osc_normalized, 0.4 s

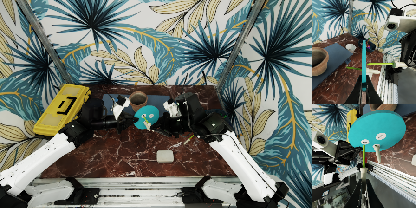R 189 -63 346, 21 78 -59, 2 -61 -80, 10. L 255 19 309, 33 -88 -33, -85 -43 30, 6. Camera -115 -56 882, 62 -2 -78, -1 -100 2

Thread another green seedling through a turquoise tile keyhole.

[0.020, -0.007, 0.012, -0.006, -0.004, 0.000, 1.00, 0.000, 0.000, 0.000, 0.000, 0.000, 0.000, 1.00]
